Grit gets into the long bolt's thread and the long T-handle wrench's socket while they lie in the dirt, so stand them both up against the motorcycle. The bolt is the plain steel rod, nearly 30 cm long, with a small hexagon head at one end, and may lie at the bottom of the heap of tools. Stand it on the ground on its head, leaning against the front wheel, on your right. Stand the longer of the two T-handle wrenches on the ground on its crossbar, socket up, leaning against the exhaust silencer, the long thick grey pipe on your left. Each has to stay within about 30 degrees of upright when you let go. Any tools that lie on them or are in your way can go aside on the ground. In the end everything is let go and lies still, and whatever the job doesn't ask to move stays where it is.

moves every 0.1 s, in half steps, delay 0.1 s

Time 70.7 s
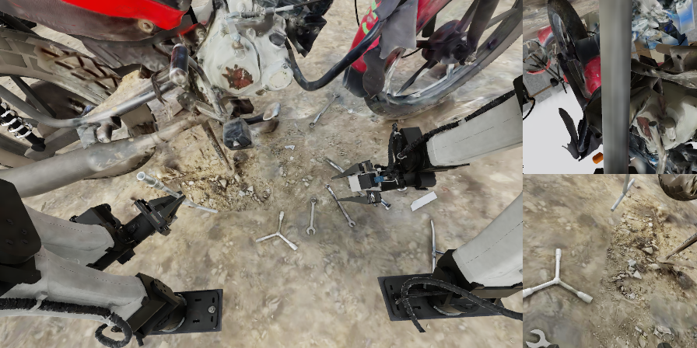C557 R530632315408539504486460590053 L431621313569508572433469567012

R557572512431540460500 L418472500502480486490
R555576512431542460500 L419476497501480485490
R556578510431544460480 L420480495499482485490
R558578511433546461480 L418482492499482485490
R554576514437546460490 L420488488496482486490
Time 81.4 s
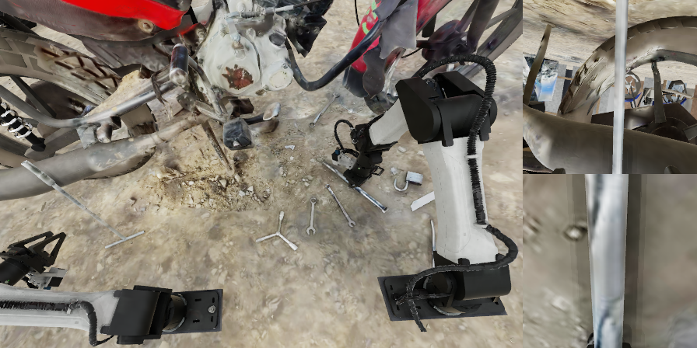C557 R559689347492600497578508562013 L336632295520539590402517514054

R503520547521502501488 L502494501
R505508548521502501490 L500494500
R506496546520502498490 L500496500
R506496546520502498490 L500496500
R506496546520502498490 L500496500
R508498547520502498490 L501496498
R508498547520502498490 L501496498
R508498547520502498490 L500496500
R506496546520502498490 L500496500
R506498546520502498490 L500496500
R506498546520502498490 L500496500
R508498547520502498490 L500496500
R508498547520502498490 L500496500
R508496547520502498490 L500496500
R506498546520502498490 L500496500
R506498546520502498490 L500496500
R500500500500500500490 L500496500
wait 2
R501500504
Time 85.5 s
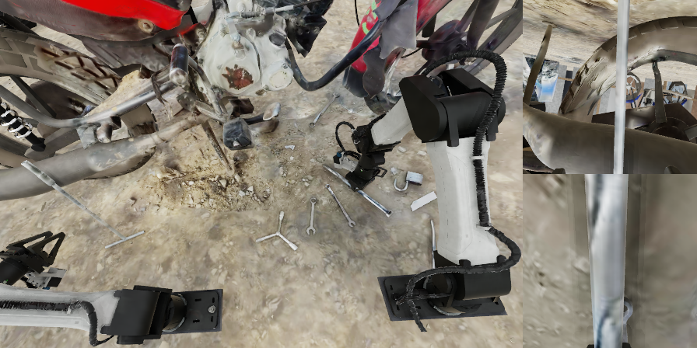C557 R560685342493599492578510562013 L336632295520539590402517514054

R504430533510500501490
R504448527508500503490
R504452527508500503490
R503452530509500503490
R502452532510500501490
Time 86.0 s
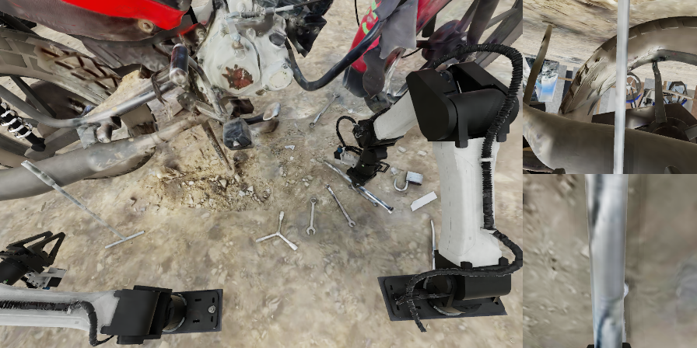C557 R560681342493599492578510562013 L336632295520539590402517514054

R502452532510500501490
R504452533512500502490
R503452535512500502490
R503452535512500502490
R501452534511500504490
R503452535512500502490
R503452535512500502490
R500500500500500500490
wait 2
R503496505
R501492511
R501490511
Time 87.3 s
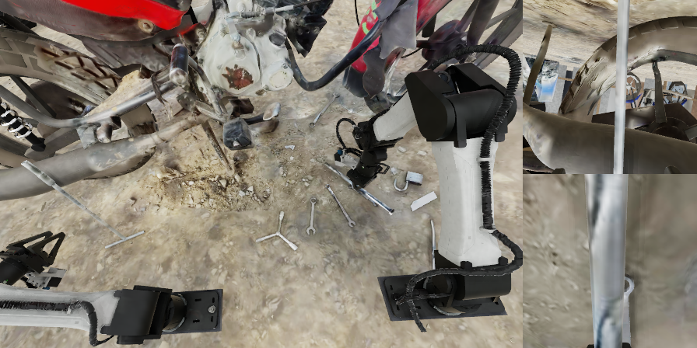C557 R560682341494599490578511562013 L336632295520539590402517514054

R501490511
R501490511
R501490511
R501490511
R501490511
R501490511
R499494508
R499498502500500500490
R498500499
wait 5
R504470495499500504490
R508442488496498507490
R515424511511498512490
R522408543526500517490
R523404564542500526490
R521410572551498531490
R516416573556496535490
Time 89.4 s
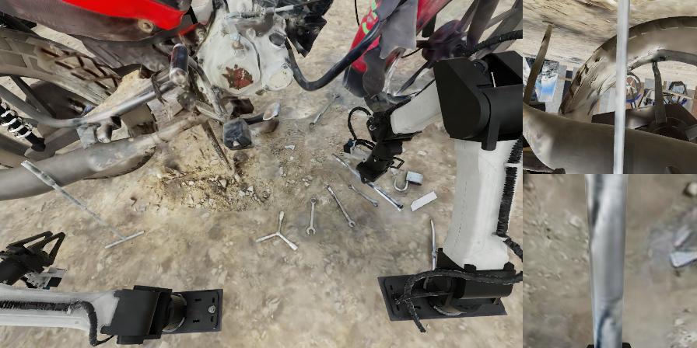C557 R566671342489599499580509560013 L336632295520539590402517514054

R512418578560494536490
R510414585563492538490
R509408589568490537490
R509402594572490536490
R511396594574488537490
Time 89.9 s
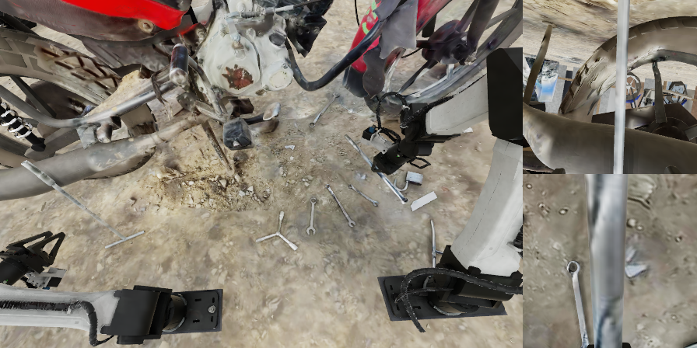C557 R572663348473594523581509559013 L336632295520539590402517514054

R510406590574490539490
R510414585571492540490
R510408583574492539490
R510402583574490537490
R514394591577486534490
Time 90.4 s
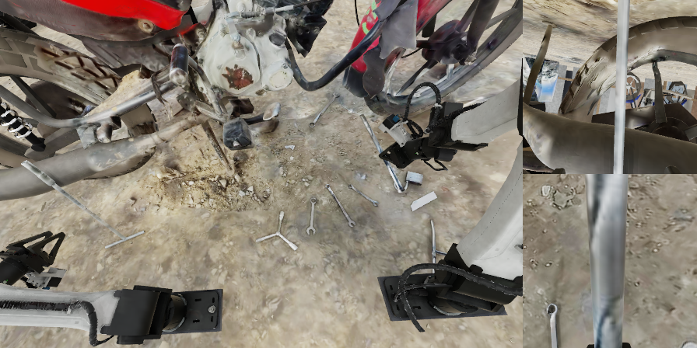C557 R578655357458577549581508558013 L336632295520539590402517514054

R517390594576486531490
R521394591575484533490
R525394590577484534490
R532392595578482532490
R536386596581482529490
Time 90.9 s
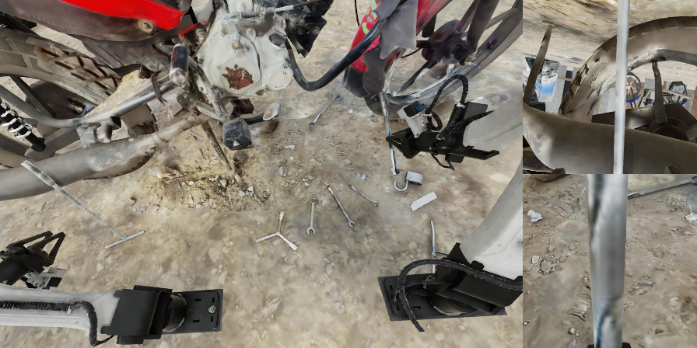C557 R584647367448551569581505558013 L336632295520539590402517514054

R534394595576480525490
R530404588571480521490
R519436582554484514490
R513464576539488509490
R503492568525488500490
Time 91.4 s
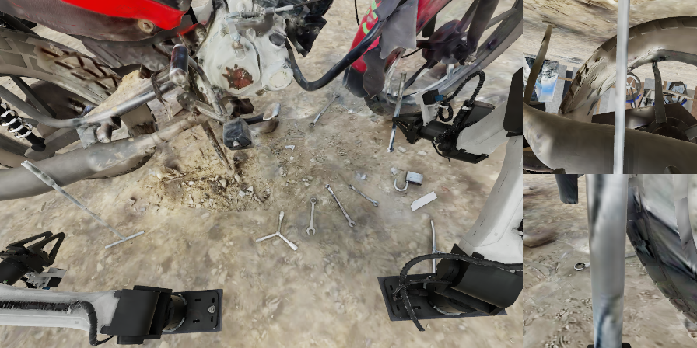C557 R591642382442524578581504559013 L336632295520539590402517514054

R495512566519488494490
R484520556514488490490
R478528548508488490490
R481528538506490489490
R489524534506492487490
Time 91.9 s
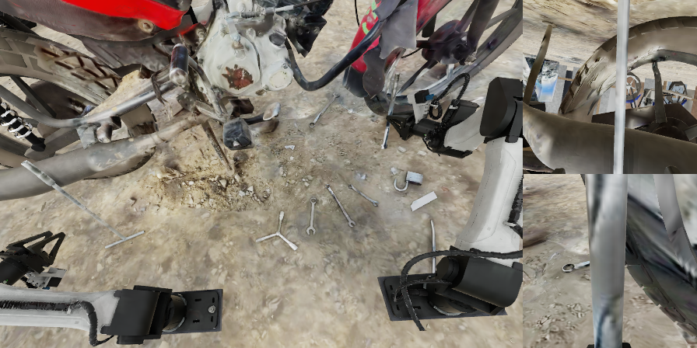C557 R591651392440523577580507560013 L336632295520539590402517514054

R494516532508494488490
R496510532510494489490
R494510523509494490490
R495512515507496492490
R496526505502498494490
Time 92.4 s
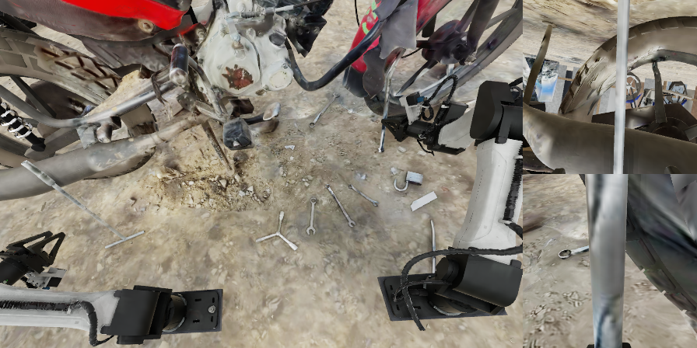C557 R590657395440529575579510560013 L336632295520539590402517514054

R496538501497500495490
R494520494501496498490
R492500487504492501490
R492502487504492501540
R491504489503492499540
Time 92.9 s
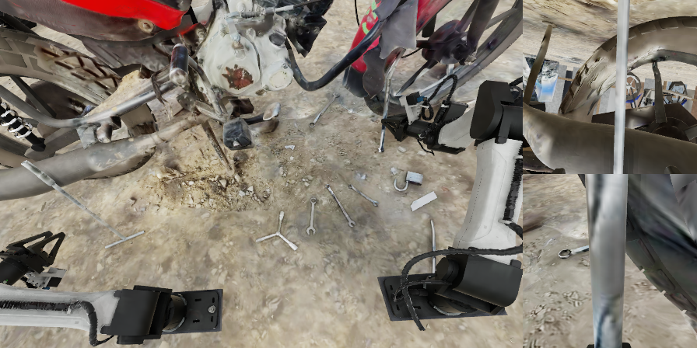C557 R590657395440529574579510560017 L336632295520539590402517514054

R489502490503492499531
R490498492504492499500
R492496493506492500500
R493494496507492498500
R491494495507492498500
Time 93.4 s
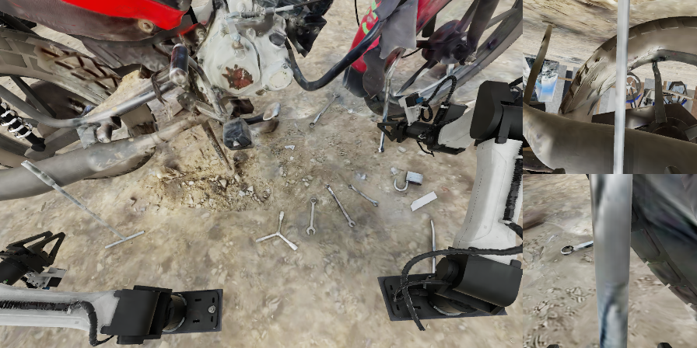C557 R590658394440531574579512560053 L336632295520539590402517514054

R491494495507492498500
R502486482509492499500
R514480469509492499500
R525468456509492499500
R539448452513492498500
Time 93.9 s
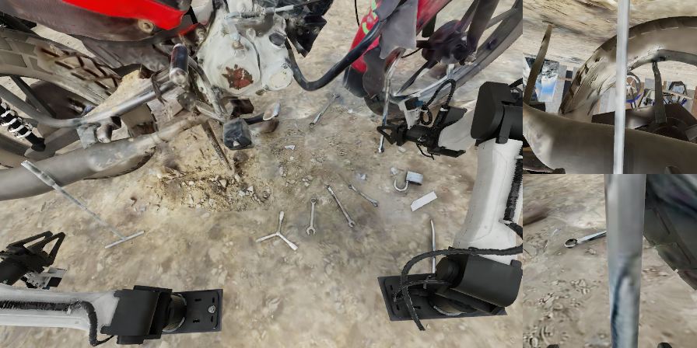C557 R590661391439532573579514560053 L336632295520539590402517514054

R544424456518492497500
R539416458520490496500
R533416458518488497500
R528424454515488499500
R523430457513488498500
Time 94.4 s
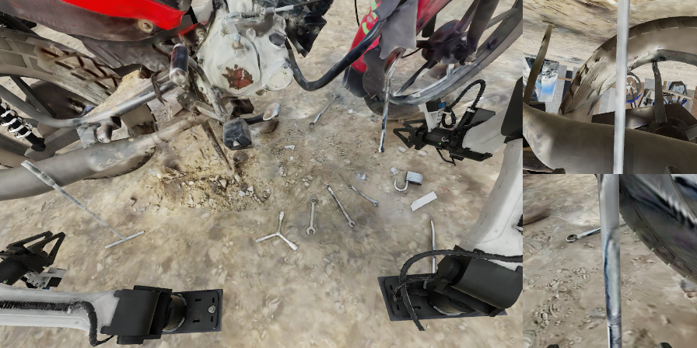C557 R599654382441532574580513558053 L336632295520539590402517514054

R518436459513488500500
R507450473513488500500
R497460484513488500500
R493468496511490497500
R494470504511492497500
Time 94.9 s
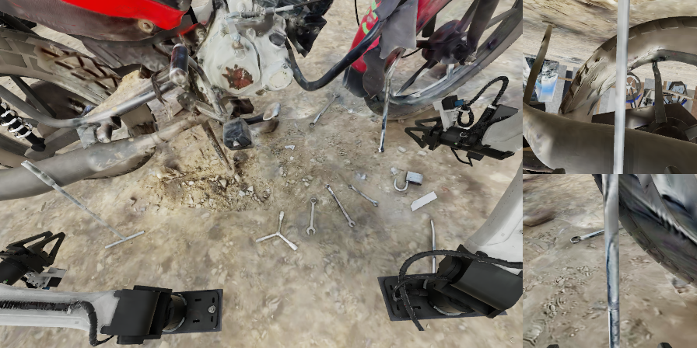C557 R604648377440531574580513559053 L336632295520539590402517514054

R499468510514494496500
R499466510514494496500
R501466511514494496500
R501466511514494496500
R501466509514494496500
R501466509514494496500
R501466509514494496500
R501466511514494496500
R501466511514494496500
R501468509514494496500
R501468509514494496500
R501468509514494496500
R501466511514494496500
R501468511514494496500
R501468511512494496500
R501468509512496496500
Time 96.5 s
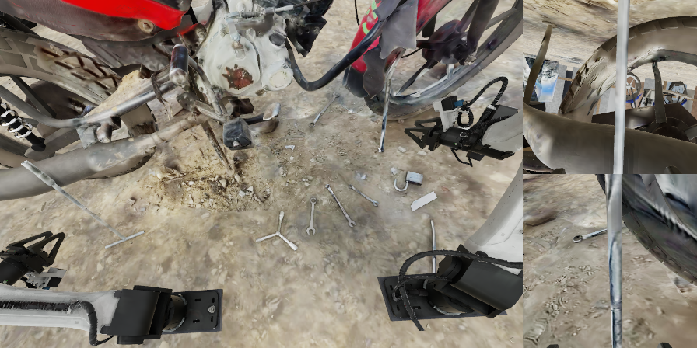C557 R604648376440531574579513559053 L336632295520539590402517514054

R503468509512496496500
R503470509512496496500
R501474509512496496500
R501474509511496497500
R501474509511496497500
R501474509511496497500
R501474509511496497500
R501476509511496497500
R502478507509496497500
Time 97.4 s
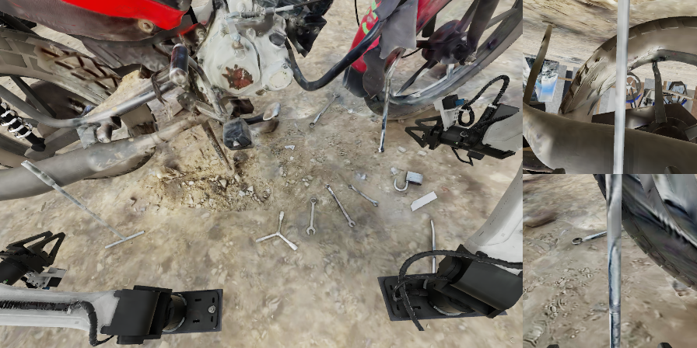C557 R604647377440530574579511560053 L336632295520539590402517514054

R502480507508496496500
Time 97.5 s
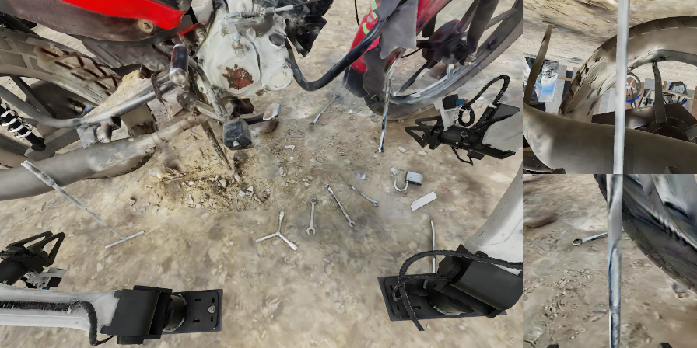C557 R604647377440530574579511560053 L336632295520539590402517514054

done
